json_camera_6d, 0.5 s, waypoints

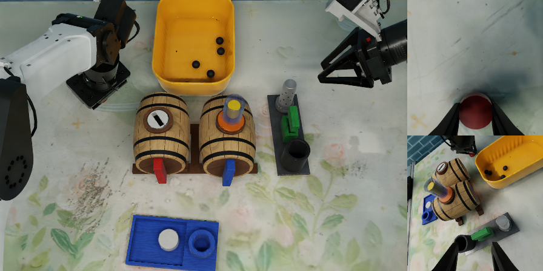R 200 -105 681, -79 28 54, 31 -58 75, 40. L -214 -87 853, -27 21 94, 68 -65 34, 38. Camera 730, 0 -46 -89
{"right": {"position": [0.200, -0.105, 0.681], "rotation": [-0.527, -0.762, -0.377, 0.308, -0.584, 0.751], "gripper": 0.040}, "left": {"position": [-0.214, -0.087, 0.853], "rotation": [-0.687, -0.726, -0.033, 0.676, -0.655, 0.337], "gripper": 0.038}}

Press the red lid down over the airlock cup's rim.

{"right": {"position": [0.200, -0.105, 0.681], "rotation": [-0.527, -0.762, -0.377, 0.308, -0.584, 0.751], "gripper": 0.040}, "left": {"position": [-0.126, -0.112, 0.731], "rotation": [-0.244, -0.963, 0.110, 0.967, -0.234, 0.098], "gripper": 0.032}}
